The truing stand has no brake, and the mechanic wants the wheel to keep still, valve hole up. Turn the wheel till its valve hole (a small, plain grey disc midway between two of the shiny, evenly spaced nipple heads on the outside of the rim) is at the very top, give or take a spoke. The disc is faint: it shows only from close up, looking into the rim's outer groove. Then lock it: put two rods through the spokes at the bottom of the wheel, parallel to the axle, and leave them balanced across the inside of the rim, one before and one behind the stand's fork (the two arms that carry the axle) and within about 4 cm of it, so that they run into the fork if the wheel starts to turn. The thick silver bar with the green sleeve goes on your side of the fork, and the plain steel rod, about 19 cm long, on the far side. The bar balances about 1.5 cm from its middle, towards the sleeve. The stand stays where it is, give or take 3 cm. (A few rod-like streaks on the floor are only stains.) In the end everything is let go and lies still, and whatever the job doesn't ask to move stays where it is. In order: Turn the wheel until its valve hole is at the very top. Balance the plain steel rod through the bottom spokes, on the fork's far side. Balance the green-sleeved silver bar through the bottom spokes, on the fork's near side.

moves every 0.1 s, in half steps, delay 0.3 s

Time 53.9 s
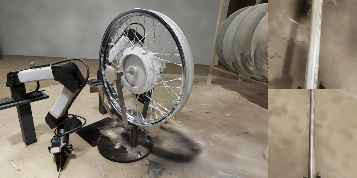C520 R428650396514560422402500482008 L525627533541584464439496421016

R500460500 L537446496498534478490
R510456499 L534450496498528478490
R516458495 L533454498498522478490
R517462494498500495493 L530460501499518481490
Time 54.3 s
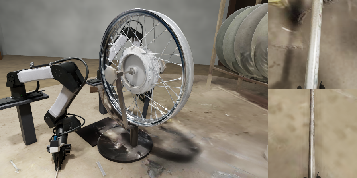C520 R425649397512562423402497482007 L526624532535583457427496432016

R512466495 L528462500498516483490
R512466495 L530462501497514485490
R515468494 L529462502497510485490
R513474494 L529464502497508485490
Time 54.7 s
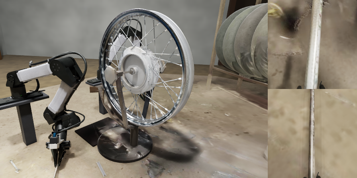C520 R425645397512563423402496481007 L527621531533582453420498440016

R513478494 L526466503497504485490
R512480495 L525468505498502487490
R512480495 L523468504497502489490
R513480494 L523470504497500489490
